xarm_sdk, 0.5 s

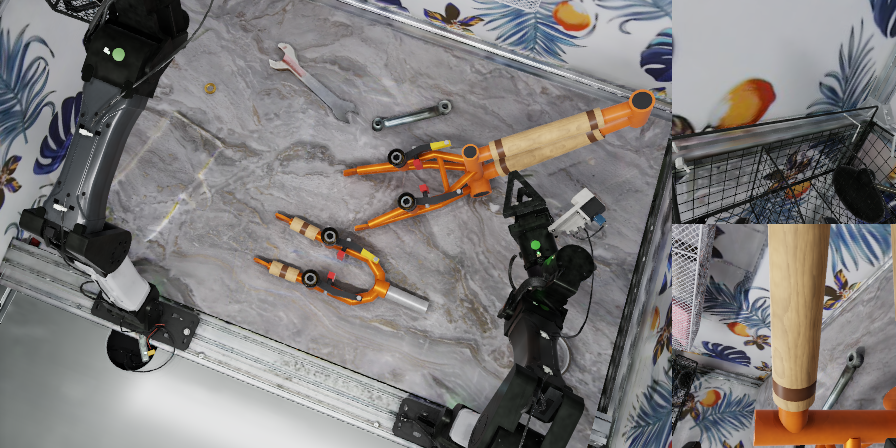R 425 -256 186, 85 51 -12, 12 -41 -90, 86. L 439 427 486, 53 84 -12, 84 -49 23, 33. Camera 15 -73 1181, 23 8 -97, 35 -94 0
right.set_servo_cartesian([424.7, -255.7, 186.1, -97.3, -24.4, -55.9])
right.set_gripper_position(772)
left.set_servo_cartesian([438.5, 427.3, 485.8, 116.5, -75.0, 122.3])
left.set_gripper_position(301)

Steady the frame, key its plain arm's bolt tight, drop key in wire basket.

right.set_servo_cartesian([424.7, -255.6, 186.0, -97.3, -24.4, -55.9])
right.set_gripper_position(776)
left.set_servo_cartesian([443.3, 425.8, 477.1, 122.0, -75.7, 117.5])
left.set_gripper_position(309)
